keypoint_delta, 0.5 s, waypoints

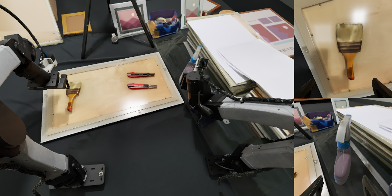R 236 480 397, 19 32 93, 98 -2 -19, 64. L -374 509 323, -1 98 19, 100 0 7, 93. Camera 635, 4 88 48, 100 -5 0

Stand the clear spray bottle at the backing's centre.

R513516550493501500502502500 L500500500504499501495499500
